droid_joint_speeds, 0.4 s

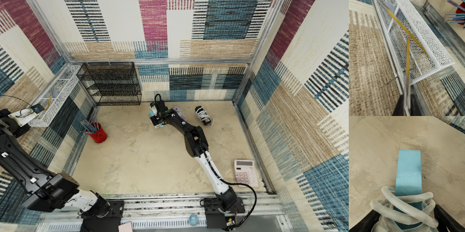R joints 34 152 137 -34 -3 -3, 551 60 47, 50 39 -77, 60 -80 -2, 72. L joints 52 85 116 -69 19 92, 264 559 420, 70 40 -60, -40 -47 -79, 8. Camera -113 -55 890, 63 -1 -78, -3 -100 -1

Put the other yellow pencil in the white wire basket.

[0.00, -0.02, -0.01, -0.02, 0.00, -0.01, 0.00, -0.01, -0.01, 0.01, -0.02, 0.00, 0.00, 0.71]
